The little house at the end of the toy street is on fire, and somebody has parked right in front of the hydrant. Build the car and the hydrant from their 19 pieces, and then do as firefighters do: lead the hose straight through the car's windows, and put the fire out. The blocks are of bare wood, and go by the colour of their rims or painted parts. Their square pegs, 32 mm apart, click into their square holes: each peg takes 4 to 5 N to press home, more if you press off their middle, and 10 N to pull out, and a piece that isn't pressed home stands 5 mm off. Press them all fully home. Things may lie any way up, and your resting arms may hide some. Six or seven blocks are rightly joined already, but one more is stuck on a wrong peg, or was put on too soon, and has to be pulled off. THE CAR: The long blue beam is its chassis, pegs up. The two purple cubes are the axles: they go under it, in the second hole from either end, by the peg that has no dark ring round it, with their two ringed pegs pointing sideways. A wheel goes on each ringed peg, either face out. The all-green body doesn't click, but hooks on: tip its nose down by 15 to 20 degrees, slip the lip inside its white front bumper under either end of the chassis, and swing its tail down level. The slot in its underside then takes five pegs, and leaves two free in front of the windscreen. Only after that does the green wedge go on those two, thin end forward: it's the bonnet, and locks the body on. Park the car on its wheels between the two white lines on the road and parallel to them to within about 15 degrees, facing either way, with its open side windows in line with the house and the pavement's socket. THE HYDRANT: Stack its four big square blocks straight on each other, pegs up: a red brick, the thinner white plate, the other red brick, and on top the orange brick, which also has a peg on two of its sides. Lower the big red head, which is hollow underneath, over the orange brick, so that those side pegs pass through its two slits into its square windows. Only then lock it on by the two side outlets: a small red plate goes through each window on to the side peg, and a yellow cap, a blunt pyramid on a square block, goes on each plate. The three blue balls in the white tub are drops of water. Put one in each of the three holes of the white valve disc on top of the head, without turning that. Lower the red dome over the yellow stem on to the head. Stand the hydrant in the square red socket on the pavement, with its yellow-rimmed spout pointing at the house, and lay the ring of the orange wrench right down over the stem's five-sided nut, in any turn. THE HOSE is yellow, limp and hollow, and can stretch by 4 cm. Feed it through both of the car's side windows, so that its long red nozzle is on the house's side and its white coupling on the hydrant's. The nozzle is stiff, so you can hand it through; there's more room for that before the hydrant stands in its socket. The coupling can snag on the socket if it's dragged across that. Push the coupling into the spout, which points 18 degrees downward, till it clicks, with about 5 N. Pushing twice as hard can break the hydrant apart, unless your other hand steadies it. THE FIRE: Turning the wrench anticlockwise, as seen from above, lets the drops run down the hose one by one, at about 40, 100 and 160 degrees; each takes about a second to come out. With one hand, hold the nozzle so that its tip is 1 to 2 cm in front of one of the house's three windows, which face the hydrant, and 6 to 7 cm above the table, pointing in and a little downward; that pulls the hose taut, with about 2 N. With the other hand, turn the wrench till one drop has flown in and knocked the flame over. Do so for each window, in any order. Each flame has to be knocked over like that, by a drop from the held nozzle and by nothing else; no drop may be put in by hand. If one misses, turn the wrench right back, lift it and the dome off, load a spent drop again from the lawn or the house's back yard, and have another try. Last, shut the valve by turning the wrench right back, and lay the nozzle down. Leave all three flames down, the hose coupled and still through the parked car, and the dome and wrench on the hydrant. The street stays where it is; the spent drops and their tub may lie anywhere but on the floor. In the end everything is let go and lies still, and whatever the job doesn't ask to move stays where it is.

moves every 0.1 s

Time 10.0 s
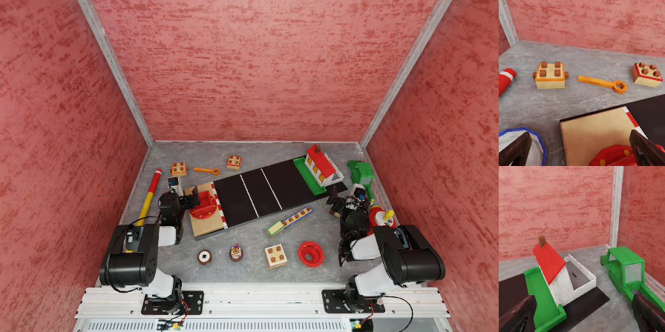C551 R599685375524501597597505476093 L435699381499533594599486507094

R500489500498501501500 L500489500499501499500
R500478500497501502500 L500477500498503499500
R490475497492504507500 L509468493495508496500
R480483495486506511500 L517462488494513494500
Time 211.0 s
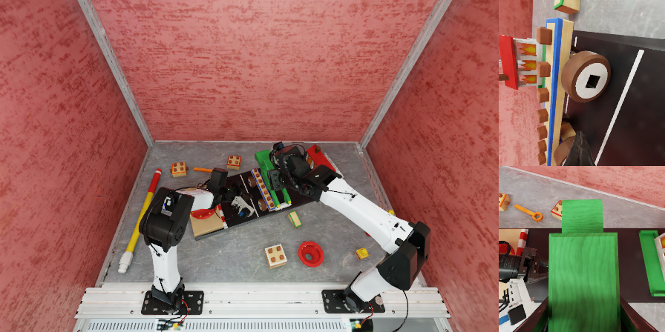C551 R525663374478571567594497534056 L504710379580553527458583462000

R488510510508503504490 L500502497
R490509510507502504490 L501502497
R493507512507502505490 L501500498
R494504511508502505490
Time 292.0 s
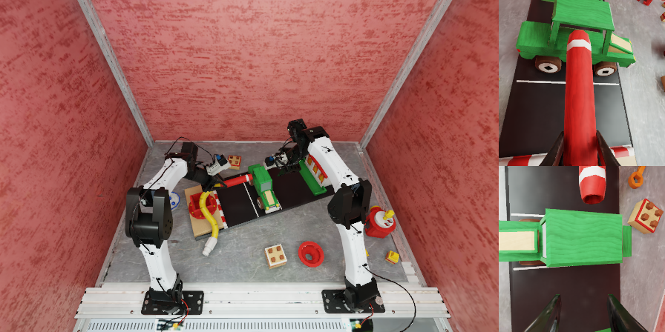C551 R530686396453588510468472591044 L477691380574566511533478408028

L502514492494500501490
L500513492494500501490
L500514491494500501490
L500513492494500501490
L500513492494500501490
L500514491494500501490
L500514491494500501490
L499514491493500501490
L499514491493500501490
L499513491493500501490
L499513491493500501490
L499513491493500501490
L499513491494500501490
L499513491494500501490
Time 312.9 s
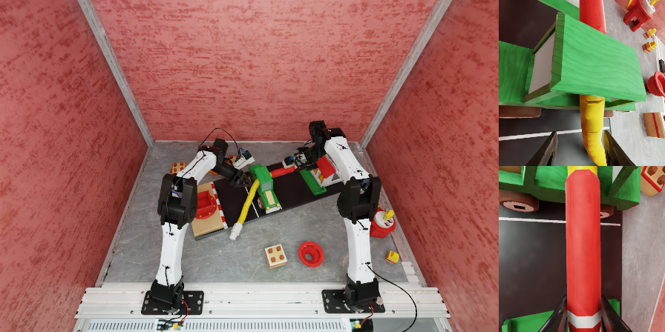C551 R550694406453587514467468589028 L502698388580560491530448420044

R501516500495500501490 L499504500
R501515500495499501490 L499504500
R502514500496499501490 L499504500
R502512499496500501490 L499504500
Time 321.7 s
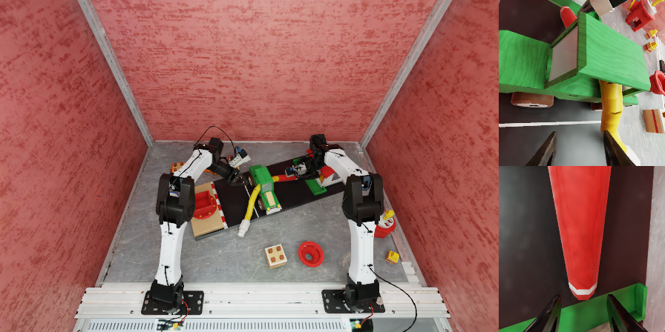C551 R560710410468591527475464590044 L497698389579561492533447422044

R510463478496503505500 L481481501503491505500
R506476468494504505500 L485477505505489506500
R501489458491505506500 L487475513508487506500
R497496449489505506500 L485478517508485507500
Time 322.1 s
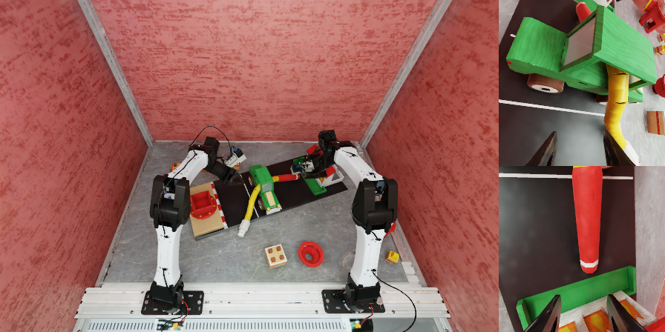C551 R563700402466590527480465591044 L493697390575566500544450425044

R496499463492504505500 L487482515507488505500
R495497466493505505495 L489485518507488506540
R495498462493505506495 L490488520507486506540
R495499454492506506495 L489489522507484507520
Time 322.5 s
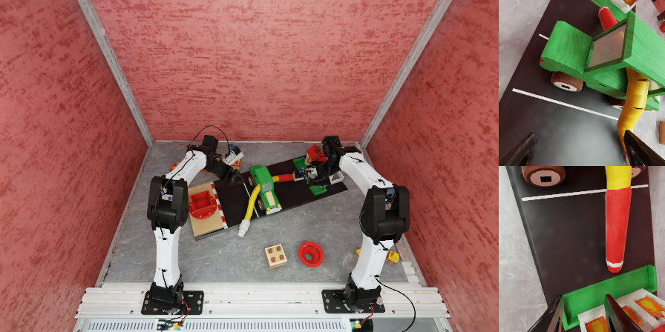C551 R564697389464591522485471595039 L490698394569571510556455430083

R495498468494504506495 L492486518507488505500
R494495470495505506495 L494484520508488505500
R493498465493505506495 L494485521509487506500
R493500453491506506495 L493486524509485507500
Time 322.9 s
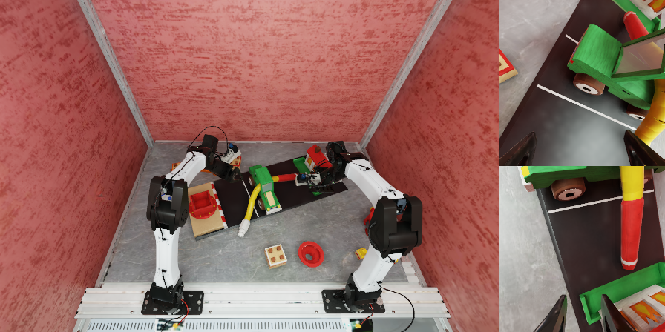C551 R563694379462590522492473596032 L488700399562576519567461437083

R493499466493504505495 L496484518508489505500
R493497465493504506495 L496484519509488505500
R493500462492504506495 L495485521509487506500
R493501452490505506495 L495487524509485507500
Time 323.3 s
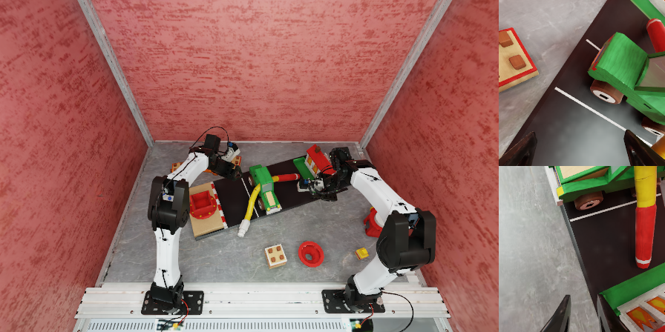C551 R563691369460589521497476597025 L487702403554579528576467444083

R493500464492504505495 L496484519509488505500
R492498464492504506495 L496485521509488506500
R493501460491504506495 L494487523509486506500
R493501452489505506495 L494489526509485507500
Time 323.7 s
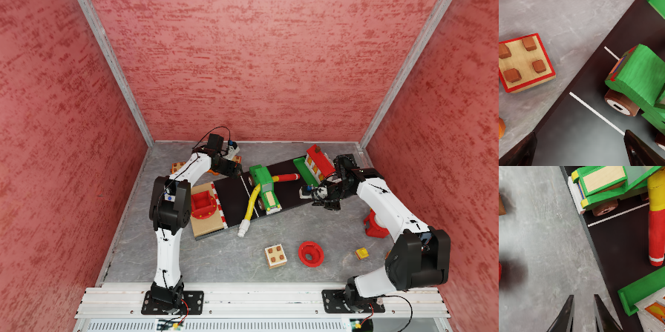C551 R562688360458588520502478598018 L486702407546582535583474451083

R492497449489505506495 L494491529509483508500
R492496449489506507495 L493493533509481509500
R493500454489505506495 L493495532509483508500
R494501454488505506495 L492497531508482509500
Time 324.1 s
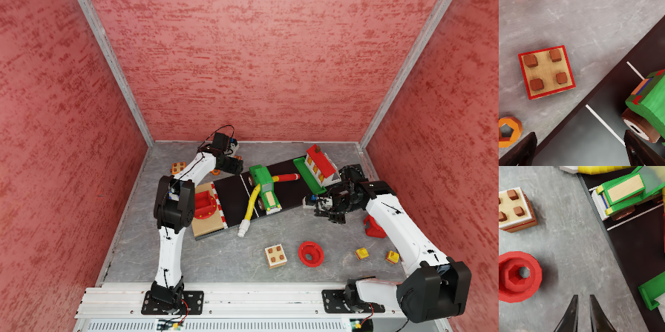C551 R561684345455587520509482598009 L484704414532584545592484464083

R494501457488505506495 L491497530508482508500
R494503462488504505495 L492494528508484507500
R494504466489504505500 L493493524508486506500
R494505470489503504500 L494492521507487505500
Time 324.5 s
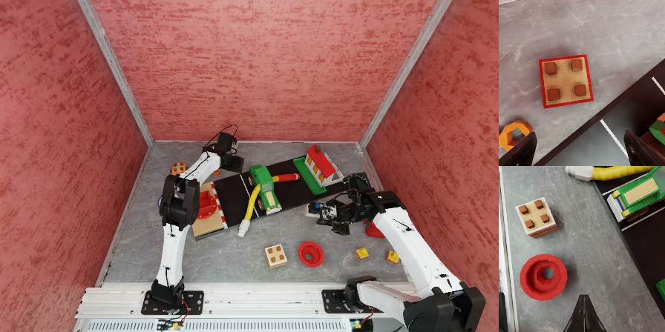C551 R561681335452586518513487598000 L483706419519584550597492476083

R495506473490503504500 L495492520507489505500
R495505476491502503500 L496492518507490504500
R496506479491502503500 L497494515506492503500
R496506482492501503500 L498494514505494502500
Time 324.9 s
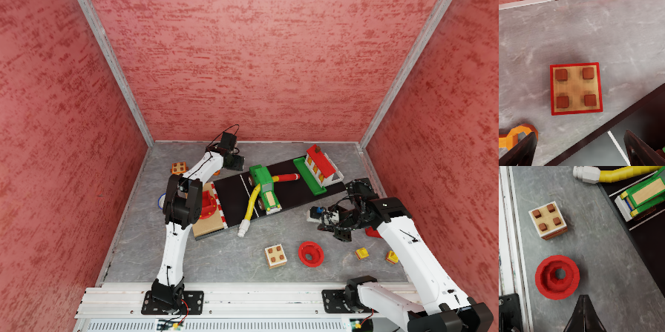C551 R560680330451586517516489598000 L482707422513584553598496483083

R496507484492501503500 L499494515505495502500
R496507484492501503500 L499493515505496502500
R496507484492500502500 L499494513505497502500
R496507486493500502500 L499494510504497501500
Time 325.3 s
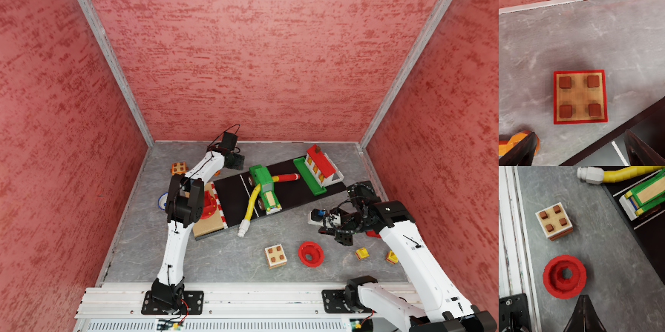C551 R560679327450585516518492598000 L481709424510584554599498485083

R496507489493500502500 L500493508504498501500
R496508492494500502500 L500491508504498501500
R496508494494500502500 L501490508505498500500
R496508494494499502500 L501490508505498500500
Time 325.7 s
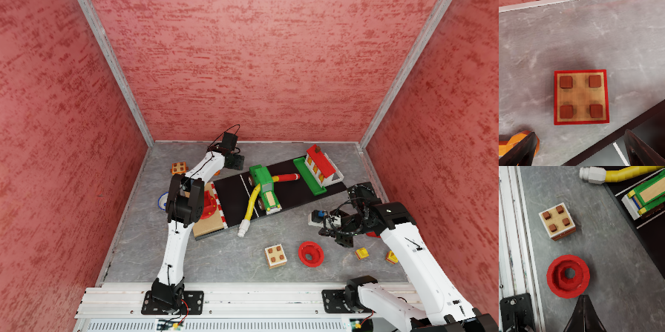C551 R560679325450585516518493598000 L481709424509584554599498486083

R496508495494499502500 L501491508504498500500
R497508495494499501500 L501491508504499501500
R497508495495499501500 L501491508504499501500
R497508495495499501500 L501491507504499501500
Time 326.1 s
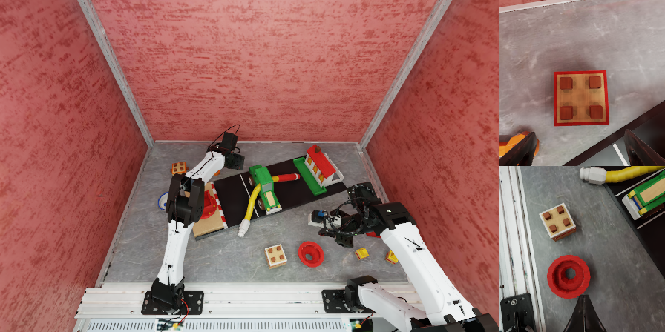C551 R560679325450585516518493598000 L481709425509584554599498486083

R497508496495499501500 L501491507504499501500
R497508496495499501500 L501491507504499501500
R497508496495499501500 L500491507504499501500
R497508496495499501500 L500490507504499501500
R497508496495499501500 L500491507504499501500
R497507496495499501500 L500491507504499501500
R498505497496500501500 L500491507504499501500
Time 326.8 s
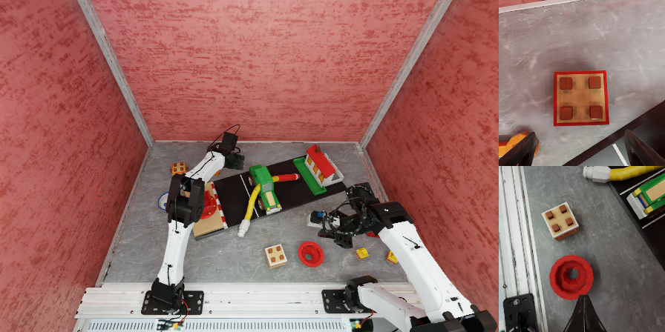C551 R560681325450585513518496598000 L481709425509584554599498486083

R498503498 L500491507504499501500
R499502499 L500491507504499501500
R499501499 L501491506504499500500
L501493505503499500500
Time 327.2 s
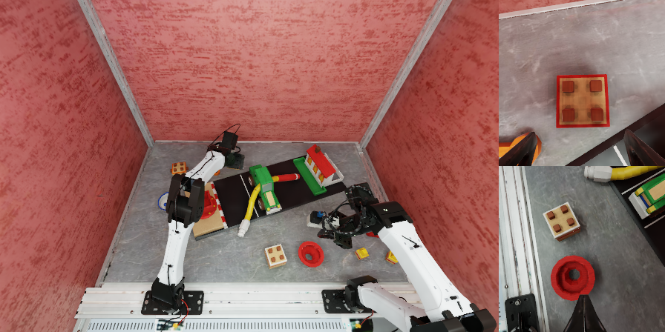C551 R559681324449585512518497598000 L481708426508583556599499487083

L501495503
L501496503
L501496503
L501496503
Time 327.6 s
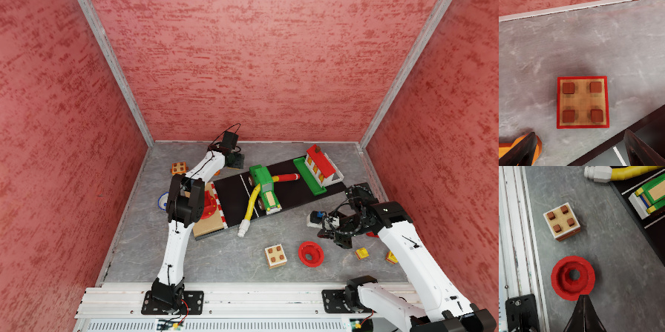C551 R559681324449585512518497598000 L481707426508582556599499487083

L501497502
L501498501
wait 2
L501504504
L502509507
L503517512
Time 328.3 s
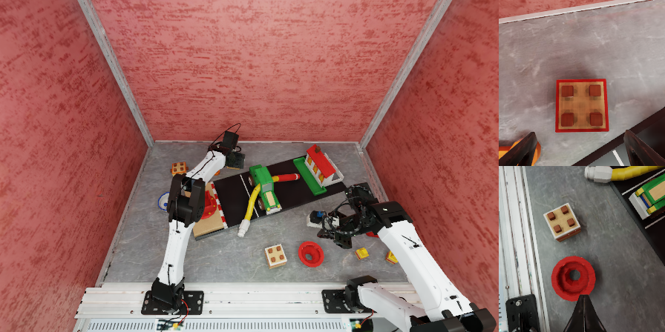C551 R559681324449585511518498598000 L482708427508582557599499487083

L503521515
L503516512
L502512511
L501507511
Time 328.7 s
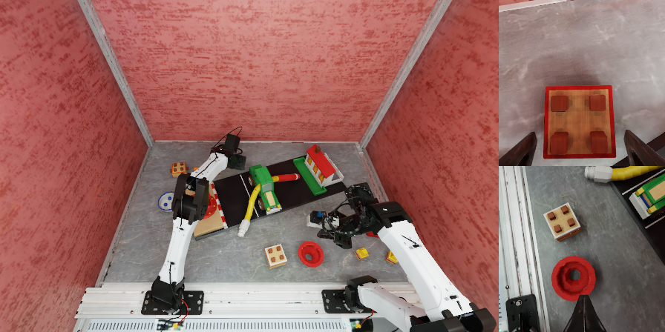C551 R559681324449585511518498598000 L483715430508583556599500487083

L501504511
L500506510
L499508508
L499508508
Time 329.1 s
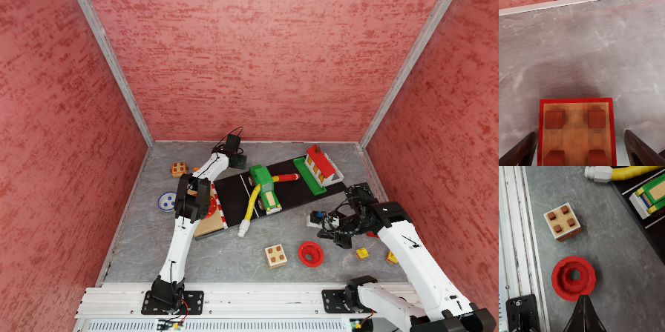C551 R559681324449585511518498598000 L484717433508582557599499487083

L499506506
L499505505
L499504506
L499503505
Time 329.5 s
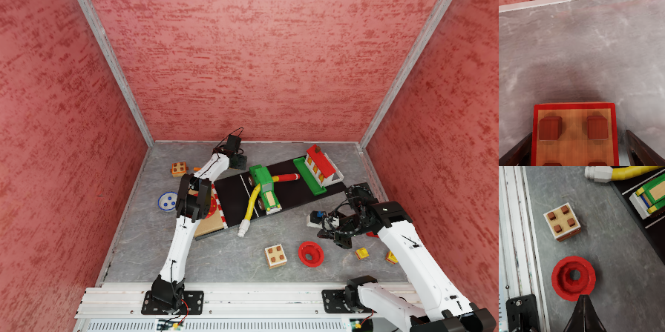C551 R559681324449585511518498598000 L484719433508582557599499487083

L499502504
L499502502
L499501502
L498501502
L498501502
L499501502
L499501502
L499501502
L498501502
L498500502
L499500502
L499500502
L499501501
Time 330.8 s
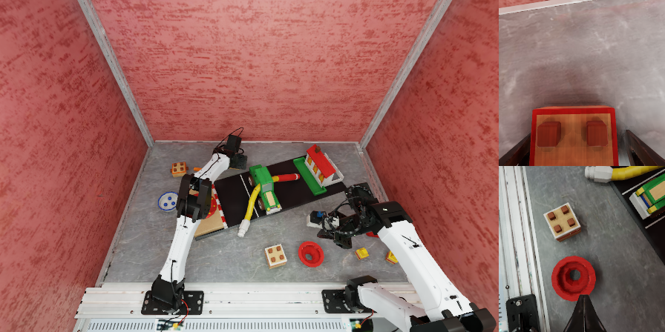C551 R559681324449585511518498598000 L484719434508582557599499487083

L498501501
L498501501
L498501501
L498501501
L498501501
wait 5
